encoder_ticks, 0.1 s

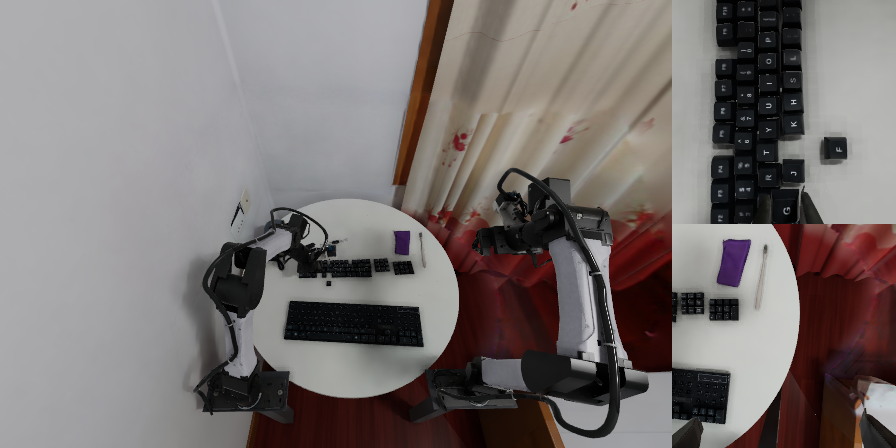R joints -12 77 99 -85 -7 -12, 275 -347 319, 46 2 -89, 3 -100 -1, 92. L joints -15 118 81 -43 29 73, 381 122 50, 3 -51 -86, -100 0 -3, 15. Camera -127 53 883, 65 1 -76, -1 -100 -2
1908,2928,3170,1084,1974,1911,92,1874,3390,2969,1558,2383,2877,15

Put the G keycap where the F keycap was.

1908,2928,3170,1084,1974,1911,92,1834,3395,2997,1556,2376,2829,11
